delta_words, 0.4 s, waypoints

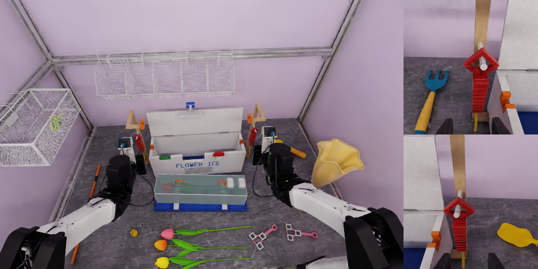R 219 616 505, -8 28 96, 100 -1 8, 38. L -256 632 471, -6 30 95, 100 -1 7, 39. Camera 809, -1 74 67, 100 1 0

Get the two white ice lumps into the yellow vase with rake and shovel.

R right 22 up 26 near 48 tipaway 3 ccw 4 tipright 7 open 1 L left 27 down 28 near 31 tipnear 2 open 1
